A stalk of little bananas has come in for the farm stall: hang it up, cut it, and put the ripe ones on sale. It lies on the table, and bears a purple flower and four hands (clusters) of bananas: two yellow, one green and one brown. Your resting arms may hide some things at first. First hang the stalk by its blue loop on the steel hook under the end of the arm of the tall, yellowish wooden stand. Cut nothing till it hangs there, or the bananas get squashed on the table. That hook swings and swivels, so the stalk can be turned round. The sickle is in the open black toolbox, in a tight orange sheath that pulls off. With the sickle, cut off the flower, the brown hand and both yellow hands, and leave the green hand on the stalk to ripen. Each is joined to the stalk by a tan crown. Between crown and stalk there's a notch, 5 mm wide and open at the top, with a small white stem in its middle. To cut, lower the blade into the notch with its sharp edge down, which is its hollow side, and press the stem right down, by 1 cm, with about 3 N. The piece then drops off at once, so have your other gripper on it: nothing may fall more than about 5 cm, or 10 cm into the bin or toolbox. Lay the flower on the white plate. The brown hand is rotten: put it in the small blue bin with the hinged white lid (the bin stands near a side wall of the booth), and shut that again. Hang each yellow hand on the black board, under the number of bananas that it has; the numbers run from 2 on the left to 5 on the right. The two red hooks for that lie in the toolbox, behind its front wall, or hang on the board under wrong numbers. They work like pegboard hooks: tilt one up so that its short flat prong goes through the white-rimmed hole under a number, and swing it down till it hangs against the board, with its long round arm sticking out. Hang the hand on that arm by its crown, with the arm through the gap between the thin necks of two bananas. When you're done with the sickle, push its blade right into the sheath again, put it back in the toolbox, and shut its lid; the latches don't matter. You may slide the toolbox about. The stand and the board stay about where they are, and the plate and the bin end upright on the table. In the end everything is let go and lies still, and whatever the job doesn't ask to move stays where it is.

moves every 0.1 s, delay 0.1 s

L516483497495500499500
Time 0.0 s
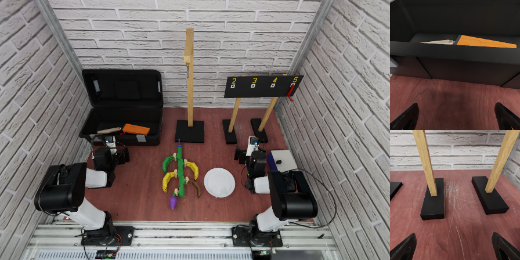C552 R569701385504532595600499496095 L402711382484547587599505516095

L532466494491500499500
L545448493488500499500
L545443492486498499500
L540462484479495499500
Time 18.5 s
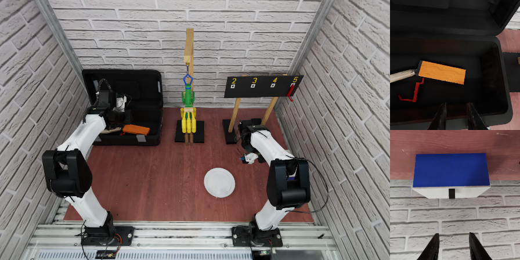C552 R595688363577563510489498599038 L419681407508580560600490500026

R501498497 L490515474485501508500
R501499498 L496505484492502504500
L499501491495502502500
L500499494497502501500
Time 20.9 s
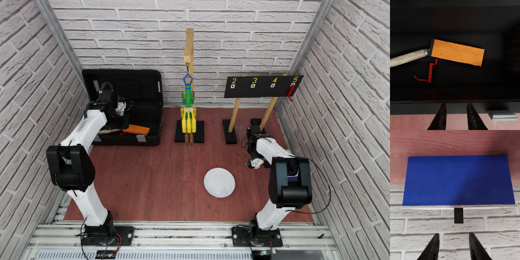C552 R605698363579561508492498600038 L415686401499589545600501501026

R505517505
R503515504498500502495
R500514502498500502495
R499513501498500502495
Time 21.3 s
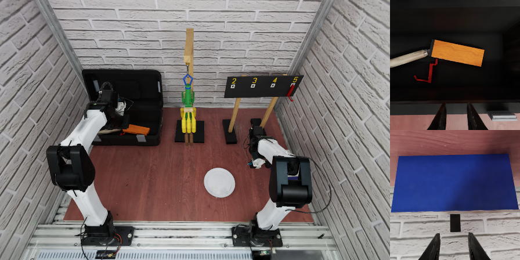C552 R607700364579561509491498600035 L415686401499589545600501501026

R499511501498500502495
R499511500498500502495
R499511500498500502495
R499509500498500502495
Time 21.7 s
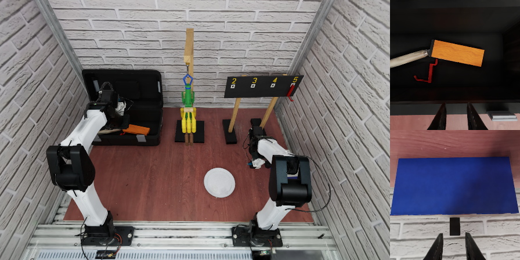C552 R607701364579561508491498600028 L415686401499589545600501501026

R500506499498500501495
R500503499
hold
hold
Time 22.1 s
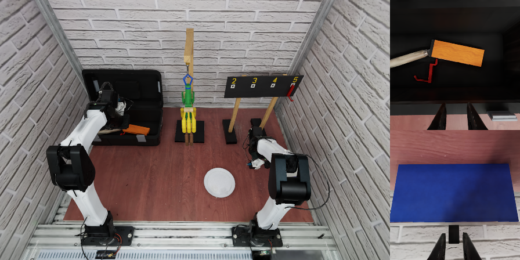C552 R607702364578562507491499600023 L415686401499589545600501501026

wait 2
R500500499500500500495
R500500499500500500495
R500500499500500500495
R500500500500500500495
R500499500500500500495
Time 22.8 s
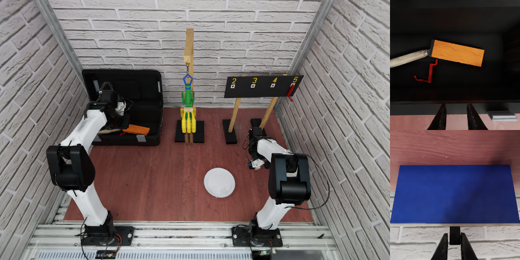C552 R607703364578562507491499600016 L415686401499589545600501501026

R500499501500500500495
R500499500500500500495
R500499500500500500495
R500499500500500500495
